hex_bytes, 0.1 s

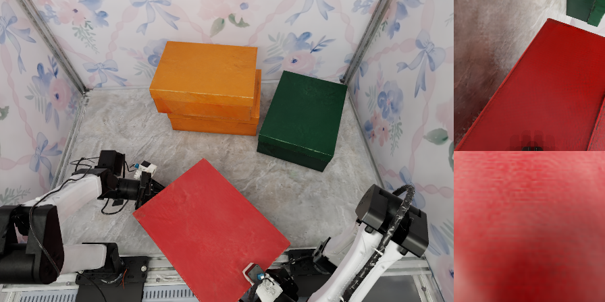R 66 754 63, -48 72 49, 73 3 68, 93. L -182 745 314, 91 40 5, 36 -87 33, 3. Camera 858, -1 85 53, 100 1 0

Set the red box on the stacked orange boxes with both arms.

7E37F97F28047CF80A0007FF8107F780480580CF96
